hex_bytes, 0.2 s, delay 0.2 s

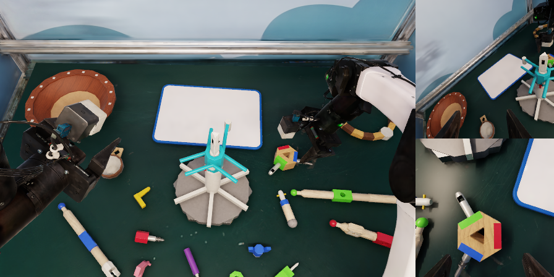R 233 647 401, -46 88 -11, -25 -2 97, 77. L -162 382 257, 41 30 86, 77 40 -50, 55. Camera 703, 1 84 54, 100 -1 0

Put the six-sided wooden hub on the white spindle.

7FC80280580080080030B8008008008008008006DE
